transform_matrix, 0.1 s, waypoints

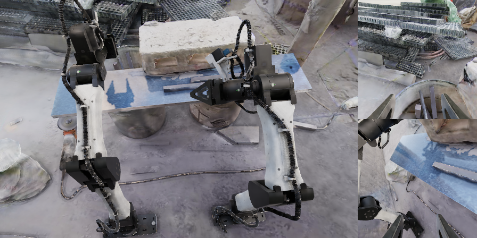R 287 -72 435, 35 82 -44, 52 -57 -64, 42. L 541 222 461, 96 2 -27, 2 -100 0, 59. Camera -96 10 920, 53 -3 -85, -10 -99 -2
right matrix: 0.776 0.524 0.351 0.287 0.008 -0.566 0.825 -0.072 0.631 -0.637 -0.443 0.435; gripper: 0.042
left matrix: 0.265 0.022 0.964 0.541 0.003 -1.000 0.022 0.222 0.964 -0.003 -0.265 0.461; gripper: 0.059

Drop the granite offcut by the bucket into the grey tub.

right matrix: 0.776 0.520 0.357 0.286 0.005 -0.571 0.821 -0.071 0.631 -0.635 -0.445 0.435
left matrix: 0.325 0.022 0.945 0.498 0.005 -1.000 0.022 0.221 0.946 -0.003 -0.325 0.472; gripper: 0.060
